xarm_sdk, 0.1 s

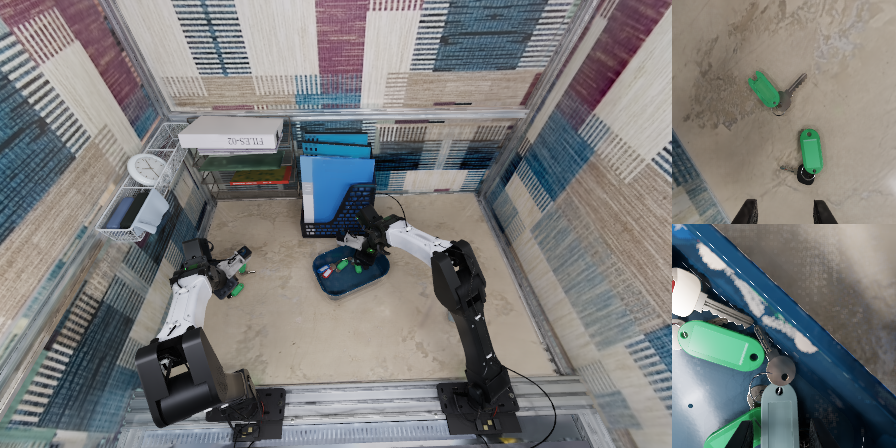R 427 -24 28, 14 31 -94, 92 -40 0, 35. L 321 392 109, 48 2 -88, -61 -71 -35, 34. Camera -96 68 892, 62 -1 -78, -3 -100 -1
right.set_servo_cartesian([427.1, -23.7, 27.8, 179.9, -19.8, 66.5])
right.set_gripper_position(318)
left.set_servo_cartesian([320.5, 392.2, 109.2, -158.3, -19.2, -48.3])
left.set_gripper_position(314)

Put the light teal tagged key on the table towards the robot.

right.set_servo_cartesian([426.2, -23.2, 23.0, 180.4, -19.3, 66.3])
right.set_gripper_position(320)
left.set_servo_cartesian([298.0, 370.5, 110.9, -171.8, -19.3, -49.9])
left.set_gripper_position(315)
